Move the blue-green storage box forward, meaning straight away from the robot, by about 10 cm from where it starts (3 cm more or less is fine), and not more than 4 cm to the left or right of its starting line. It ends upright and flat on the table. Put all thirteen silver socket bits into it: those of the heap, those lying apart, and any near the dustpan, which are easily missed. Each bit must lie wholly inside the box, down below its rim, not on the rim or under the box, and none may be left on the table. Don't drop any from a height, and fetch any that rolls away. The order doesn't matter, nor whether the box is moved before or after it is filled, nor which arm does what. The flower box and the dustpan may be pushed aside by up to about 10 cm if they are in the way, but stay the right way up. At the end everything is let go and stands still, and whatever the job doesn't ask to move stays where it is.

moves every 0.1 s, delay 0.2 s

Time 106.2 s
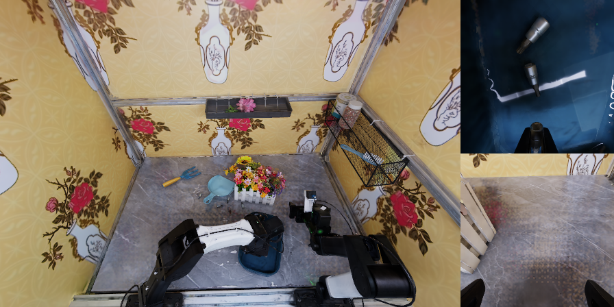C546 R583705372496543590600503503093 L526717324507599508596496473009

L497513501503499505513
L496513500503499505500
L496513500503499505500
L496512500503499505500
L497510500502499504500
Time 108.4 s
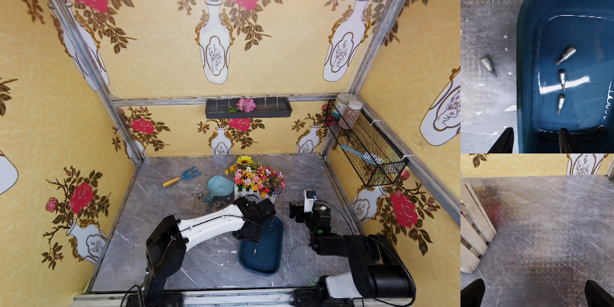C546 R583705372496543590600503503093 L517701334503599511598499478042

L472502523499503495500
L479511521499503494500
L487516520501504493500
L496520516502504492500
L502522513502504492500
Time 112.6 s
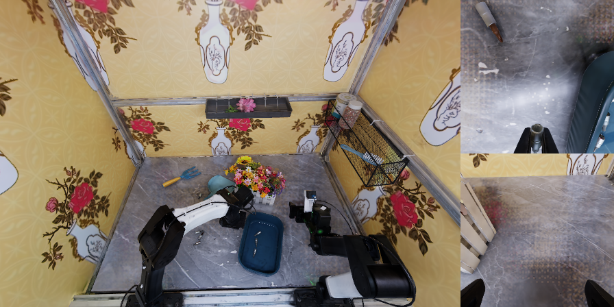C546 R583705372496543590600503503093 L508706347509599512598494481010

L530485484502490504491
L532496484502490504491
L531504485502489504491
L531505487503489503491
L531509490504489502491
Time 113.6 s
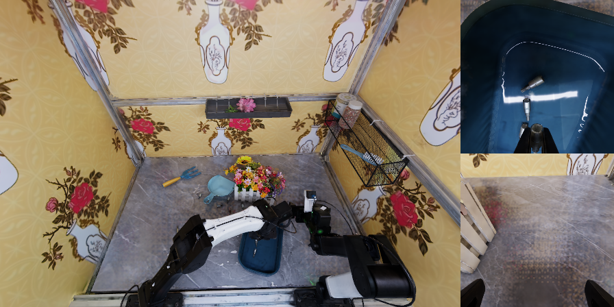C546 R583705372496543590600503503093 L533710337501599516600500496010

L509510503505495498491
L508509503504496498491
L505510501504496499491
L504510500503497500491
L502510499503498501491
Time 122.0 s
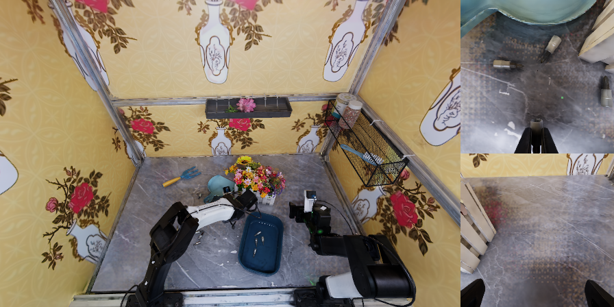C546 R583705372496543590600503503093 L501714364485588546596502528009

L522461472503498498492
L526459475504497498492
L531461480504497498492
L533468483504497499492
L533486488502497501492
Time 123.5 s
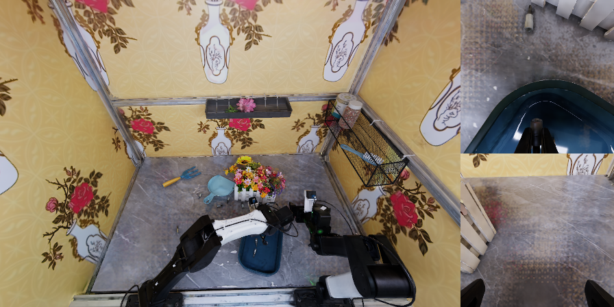C546 R583705372496543590600503503093 L528714351485588545595501530009

L505512499
L505509500
L503507501503500500492
L502508502
L501509503
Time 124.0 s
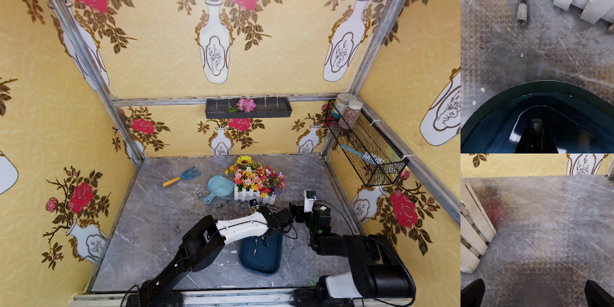C546 R583705372496543590600503503093 L529718351486588545595500530009

L501508503
L502505502503500501516
L502503501503501501516
L502501500503501501513
hold
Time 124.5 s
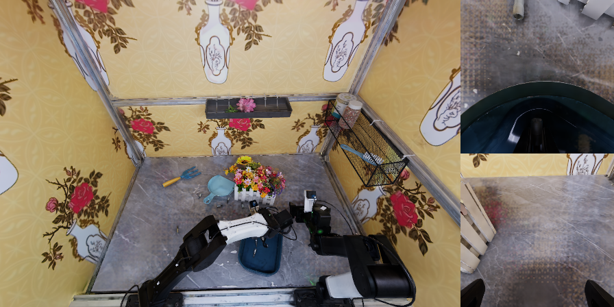C546 R583705372496543590600503503093 L529721351486588546595500530017

hold
hold
hold
hold
hold
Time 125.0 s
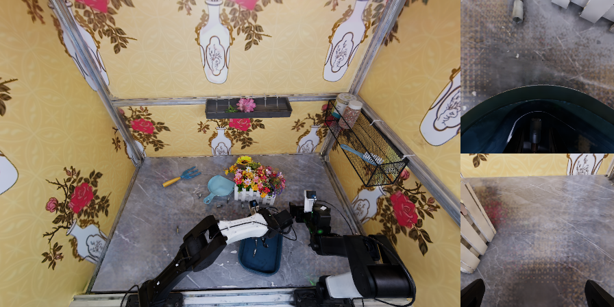C546 R583705372496543590600503503093 L529721352486587547595499530024

hold
hold
hold
hold
hold
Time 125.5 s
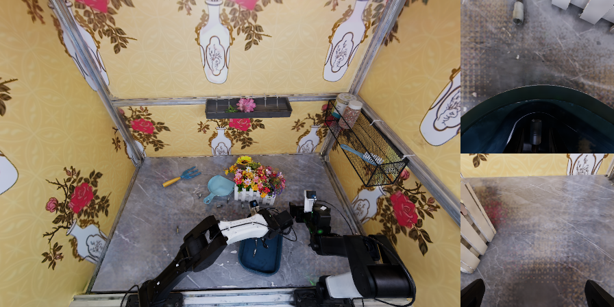C546 R583705372496543590600503503093 L529721352485586548595500530024

hold
L500483496498500499500
L501466492
L496446492496501499500
L495426494495501497500
L484421495494501495515
L475422495494502495515
L462439495494502496508
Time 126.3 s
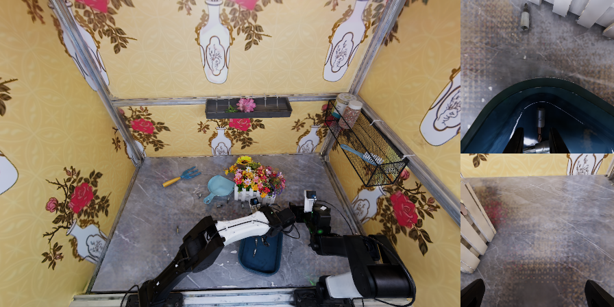C546 R583705372496543590600503503093 L529709350484588546596502529030

L455456497493501498500
L451477496492502499500
L454487496492502498500
L457493497493503496500
L463494499495503493500
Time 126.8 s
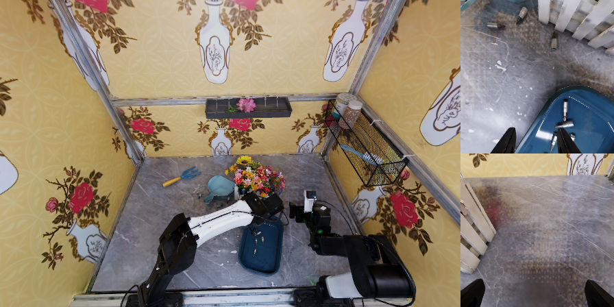C546 R583705372496543590600503503093 L512696348483591539596505528038

L466495501496503492500
L468497502497503491500
L469498503497503491500
L469500503497504491500
L470499503497504491500
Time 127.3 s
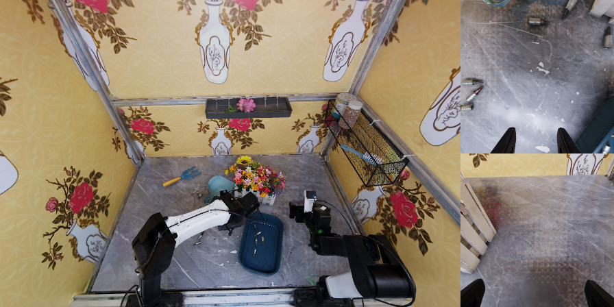C546 R583705372496543590600503503093 L493701347483593532596508527038

L470500503498504491500
L470500503498504491500
L470501503498504491500
L470501503498505491500
L470501504498505492500
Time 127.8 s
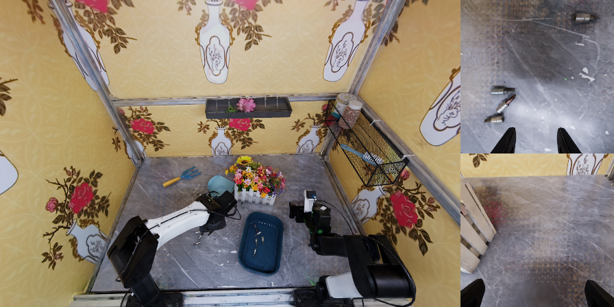C546 R583705372496543590600503503093 L478705346485595526596508526038

L470501504499505492500
L470502504499505492500
L470502504499505492500
L470502504500506492500
L470502505501506493500
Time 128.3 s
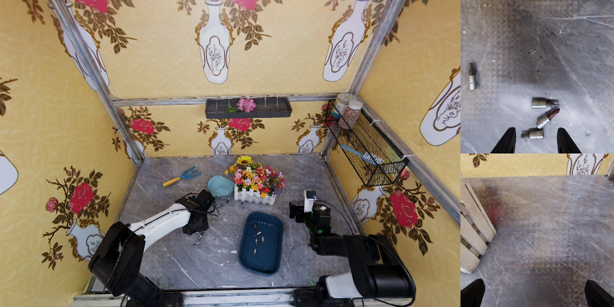C546 R583705372496543590600503503093 L459711345488598519597507525038

L470503505501506493500
L471502506501506493500
L474501507502506493500
L482499507503506494500
L491501508504506494500
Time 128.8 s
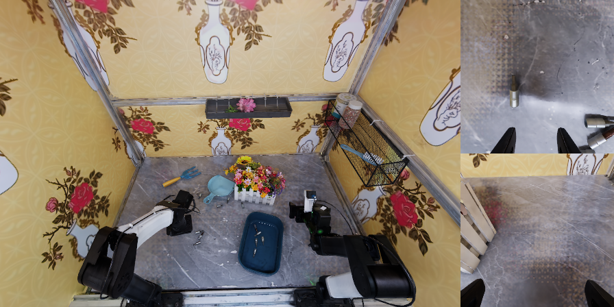C546 R583705372496543590600503503093 L445716344490599513597506524038

L496503510505505494500
L498505510505503494500
L498505510504502495500
L501503509503502495500
L503503509503502496500
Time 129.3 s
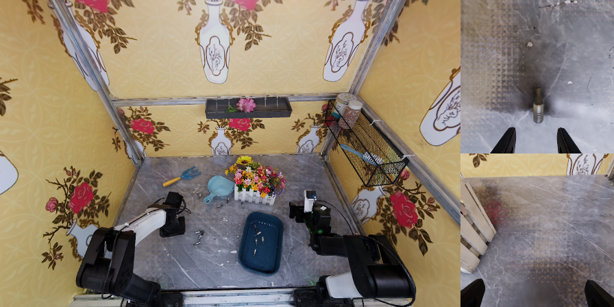C546 R583705372496543590600503503093 L439720344493599513598504521038

L504503508503501496500
L503504507503501496500
L503505507503500496500
L503504508503500496500
L503501508503500495500
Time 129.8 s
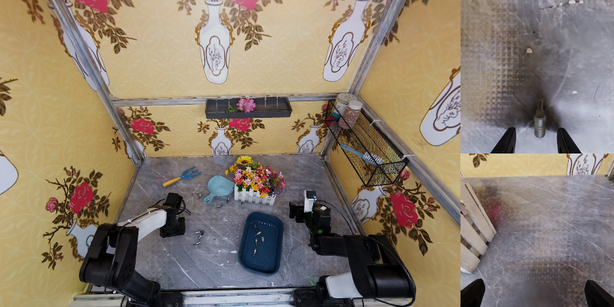C546 R583705372496543590600503503093 L438723345493599513598504519038

L503500508503500495500
L503500508503500496500
L503500508504500496500
L503500507503500496500
L503500507504500496500
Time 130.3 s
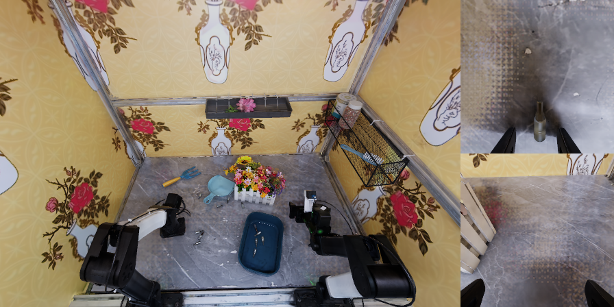C546 R583705372496543590600503503093 L438723345494599513598504519038

L503500507503500496500
L503500507503499496500
L503501507503499496482
L503501507503499496482
L502501506503499497470
L501501504502499498479
L500501503501499498493
L500501502501499498492
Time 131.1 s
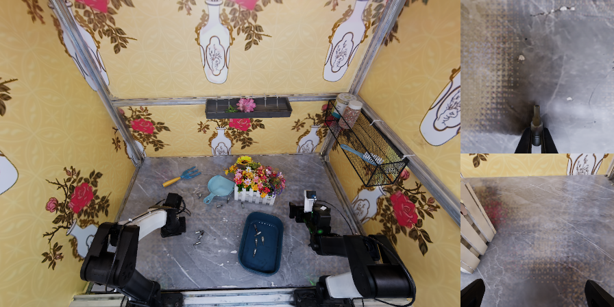C546 R583705372496543590600503503093 L439723346496599515598501518009

L500501502501499498492
L504486499
L508471497
L520464495
L530459497503499498492
L540462497504499498492
L541468494502497498492
L540472492502496498492
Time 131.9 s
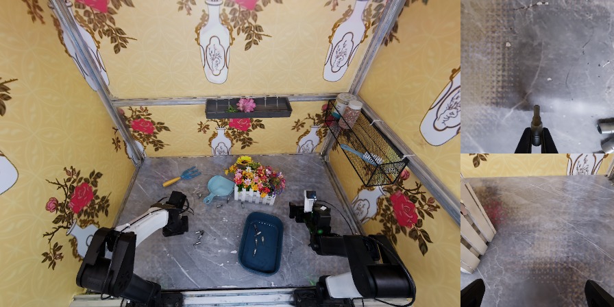C546 R583705372496543590600503503093 L445717344496599515599502517009

L540472493502495497492
L541474494502494497492
L541474494502494497492
L542477493502494498492
L541480492501495499492
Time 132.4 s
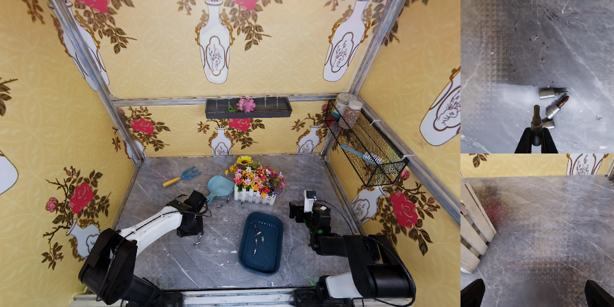C546 R583705372496543590600503503093 L464709341497599516599501515009

L541481492500495499492
L541481492500494498492
L541481492501494498492
L541481491501495498492
L541482491500495499492
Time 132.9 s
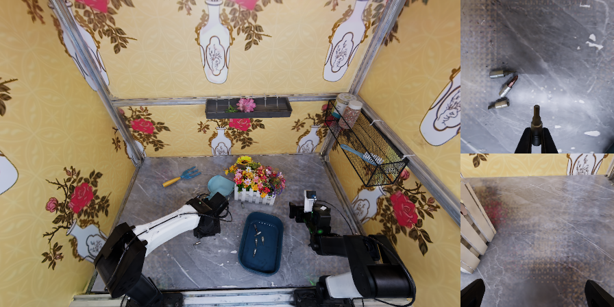C546 R583705372496543590600503503093 L479705338497599516599501515009

L541482491500495499492
L540484491500495499492
L540484489500496499492
L540486489500496499492
L540487489500496499492
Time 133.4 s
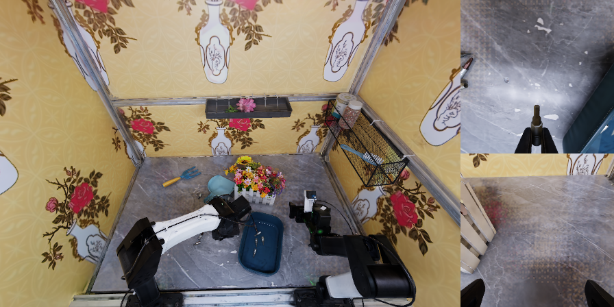C546 R583705372496543590600503503093 L499702335497599517599500516009

L540490489500496500492
L539492489500496500492
L539496489500497500492
L538499489499497500492
L536505490499497500492
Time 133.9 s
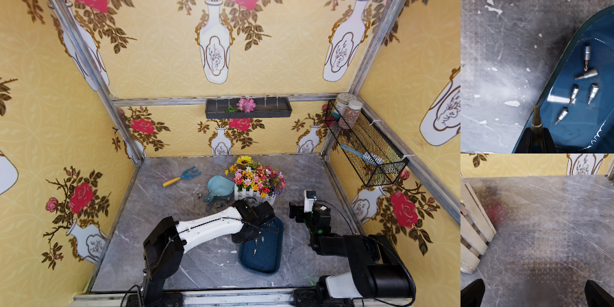C546 R583705372496543590600503503093 L516702332498598517599499517009

L534509490499497500492
L528517491499497500492
L523519492
L516514495
L514510498501498497492
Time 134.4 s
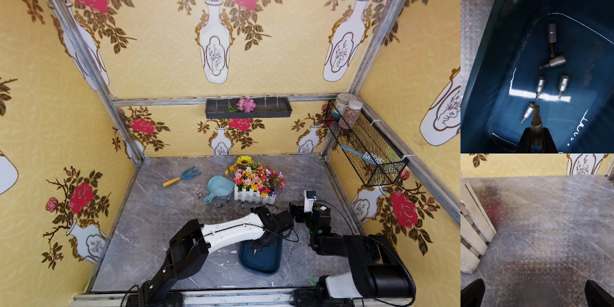C546 R583705372496543590600503503093 L530710328495599516598502518009

L514507500502498496492
L513507500502499496492
L509510499501499497492
L506508499
L504507499
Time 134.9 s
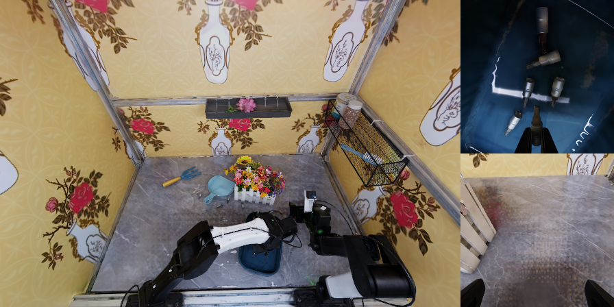C546 R583705372496543590600503503093 L533716328496599517598501519009

L503506500
L502507499
L501508499
L502508500
L502505500500499500516
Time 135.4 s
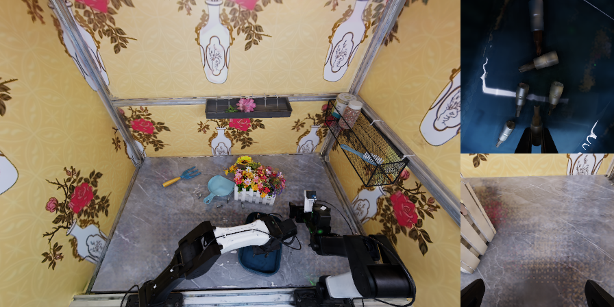C546 R583705372496543590600503503093 L534720328497599517598500519009

L501501500500499500516
L501499499500499500513
L501497499
L501497499
L501497499
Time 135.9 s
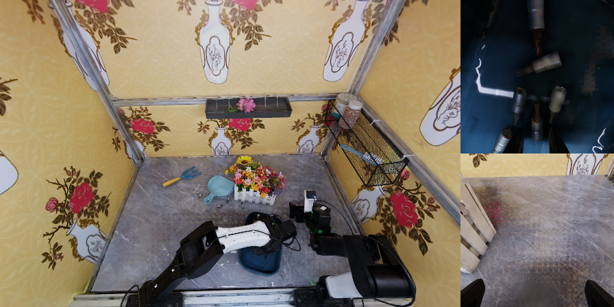C546 R583705372496543590600503503093 L534722329496599517598500519023

L501497499
L501497499
L501497499
L501497500
L501497500
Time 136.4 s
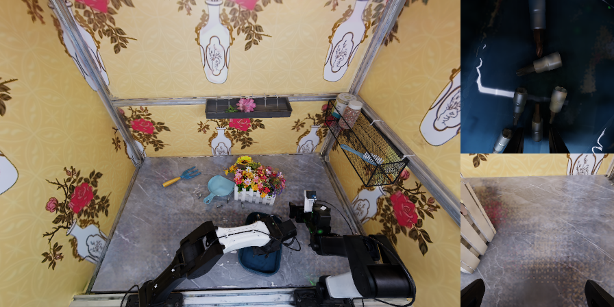C546 R583705372496543590600503503093 L534722328496599517598500520023

L501497500
L501497500
L501498500
hold
hold
hold
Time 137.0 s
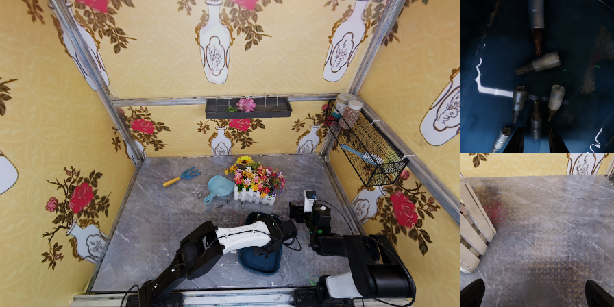C546 R583705372496543590600503503093 L534721328496599517598500520023

L499481499499501499500
L497463498499502500500
L490451502498503499500
L482444505498504499500
L470448508497506499515
L465454513497506499515
L459466517496505499508
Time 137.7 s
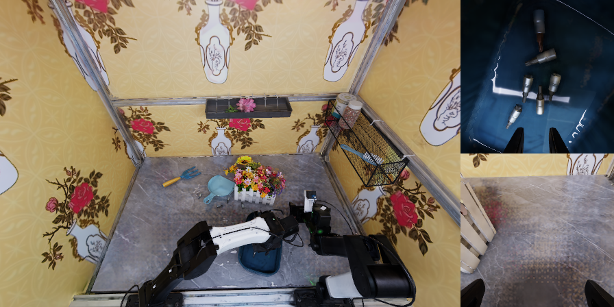C546 R583705372496543590600503503093 L532711328496599516598501517027

L455477517496506501500
L455487516495507501500
L457489517495508500500
L459491519496508499500
L461492521497509498500
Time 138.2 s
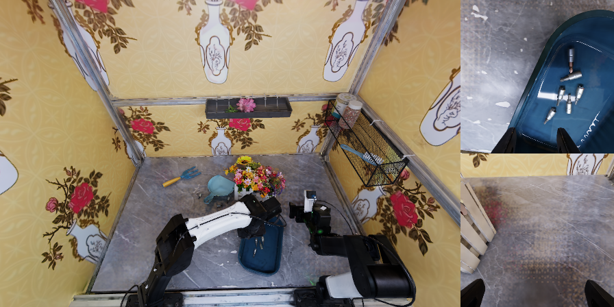C546 R583705372496543590600503503093 L516700337495599513599503513038

L463494522497509497500
L465496524497509496500
L467498526498509496500
L468499527498510496500
L470500527498510496500
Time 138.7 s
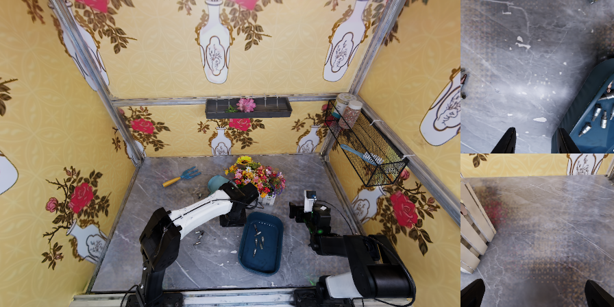C546 R583705372496543590600503503093 L499699346494599509600505508038

L471501528498510495500
L471502529498510495500
L472505530498510496500
L473507531498510496500
L476509533498510497500
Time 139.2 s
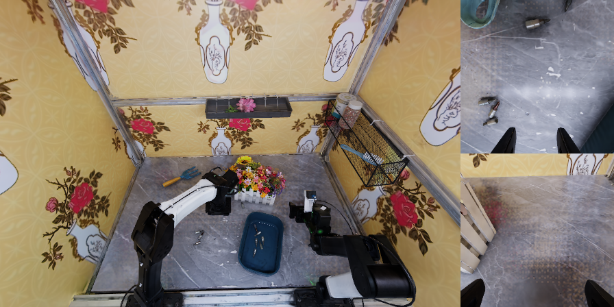C546 R583705372496543590600503503093 L485700358496600506600504501038

L478510536498510496500
L479510537499510496500
L479510537498509496500
L479511537498509497500
L479512537498509497500
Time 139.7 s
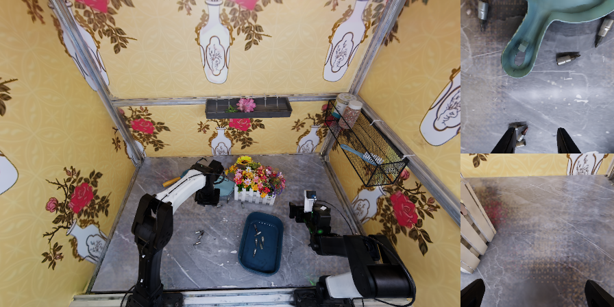C546 R583705372496543590600503503093 L475703369497600504600504495038

L479513535497509497500
L479514534497508497500
L482514531497507497500
L487512521497506497500
L491513515496506497500
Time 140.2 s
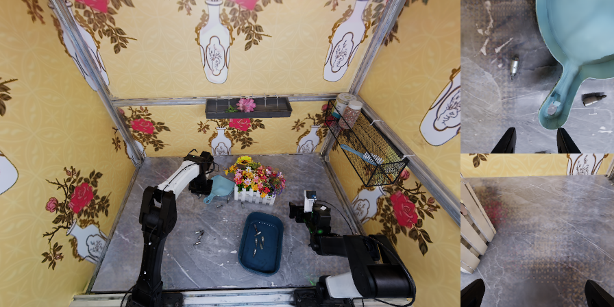C546 R583705372496543590600503503093 L465707385497600503599503488038

L493512512497505497500
L494512513498504497500
L493512511498503497500
L494510509498502497500
L496510506498502497500
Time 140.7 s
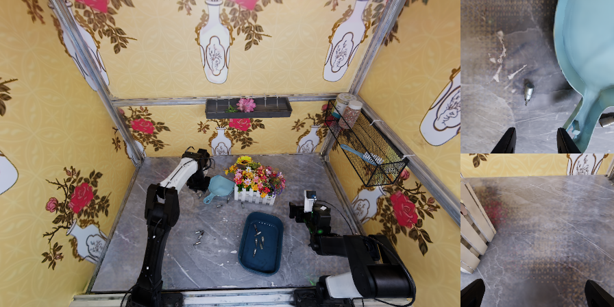C546 R583705372496543590600503503093 L461711392497600501598503483038

L498511503498502497500
L499512503499501497500
L499513503499501497500
L498514504499501496500
L499514504499501496500
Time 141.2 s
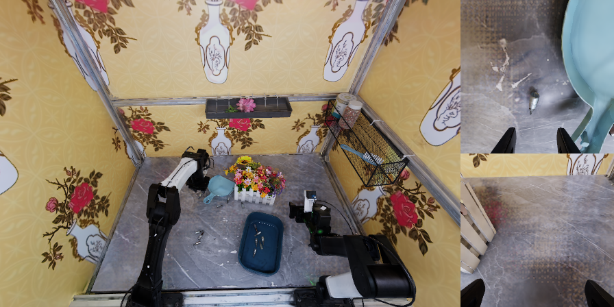C546 R583705372496543590600503503093 L461713393497600500598503482038

L499512503499500497500
L499510503500500497500
L499508503500500497500
L499508503500500497500
L499508502499500497500
